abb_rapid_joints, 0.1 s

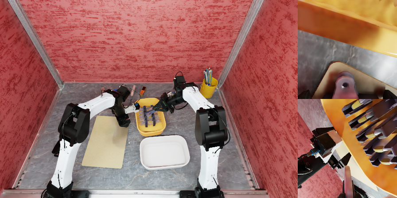R joints 10 120 98 -55 -51 43, 412 -101 150, 1 78 -62, -43 -56 -71, 7. L joints -26 133 105 -56 5 38, 416 83 22, 6 -13 -99, -90 -43 0, 78. Camera -128 -62 888, 63 0 -77, 0 -100 0
T_ROB_R: MoveAbsJ [10.0,119.5,97.9,-54.7,-50.9,42.7], vmax, fine, tool0;
T_ROB_R: g_MoveTo 7.5;
T_ROB_L: MoveAbsJ [-25.9,133.1,105.4,-55.8,5.4,38.0], vmax, fine, tool0;
T_ROB_L: g_MoveTo 78.5;

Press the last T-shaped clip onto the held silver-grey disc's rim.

T_ROB_R: g_MoveTo 0.0;
T_ROB_L: MoveAbsJ [-26.1,133.0,105.2,-55.7,5.3,37.8], vmax, fine, tool0;
T_ROB_L: g_MoveTo 79.4;
